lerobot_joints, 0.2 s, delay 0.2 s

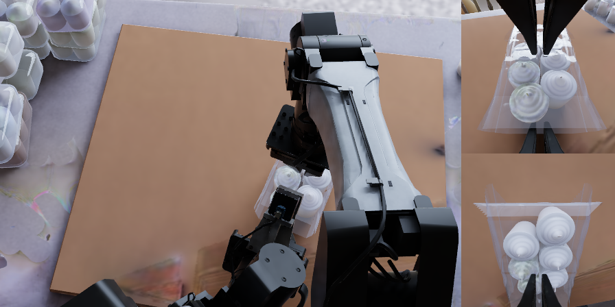R joints 8 119 99 -71 0 26, 391 -95 84, -1 0 -100, -31 -95 0, 8. L joints -45 100 26 40 -23 -15, 319 -72 38, 82 -26 -51, -30 -95 0, 10. Camera 54 -27 806, 43 5 -90, 11 -99 0
{"right_j1.pos": 8.2, "right_j2.pos": 118.8, "right_j3.pos": 99.3, "right_j4.pos": -71.3, "right_j5.pos": 0.1, "right_j6.pos": 25.7, "right_grip.pos": 8, "left_j1.pos": -44.7, "left_j2.pos": 99.7, "left_j3.pos": 26.0, "left_j4.pos": 40.1, "left_j5.pos": -23.3, "left_j6.pos": -14.8, "left_grip.pos": 10}

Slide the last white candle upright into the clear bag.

{"right_j1.pos": 8.2, "right_j2.pos": 118.8, "right_j3.pos": 99.3, "right_j4.pos": -71.3, "right_j5.pos": 0.1, "right_j6.pos": 25.7, "right_grip.pos": 0, "left_j1.pos": -43.3, "left_j2.pos": 102.9, "left_j3.pos": 29.3, "left_j4.pos": 40.7, "left_j5.pos": -22.0, "left_j6.pos": -13.7, "left_grip.pos": 10}
